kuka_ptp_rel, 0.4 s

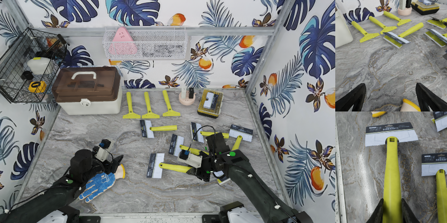R joints 17 59 38 -47 -31 -52, 185 -158 105, 16 59 -79, 96 -27 0, 27. L joints -22 55 11 16 8 7, 271 170 91, 76 -45 -46, -53 -85 -4, 79. Camera -128 -61 883, 62 -1 -78, -1 -100 0

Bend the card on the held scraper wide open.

R: PTP_REL {A1 -7.74, A2 11.21, A3 5.73, A4 -9.62, A5 -3.61, A6 -23.18}
R: GRIP(0.0)
L: PTP_REL {A1 -10.50, A2 -6.32, A3 -0.21, A4 -8.06, A5 0.19, A6 0.12}
L: GRIP(78.5)
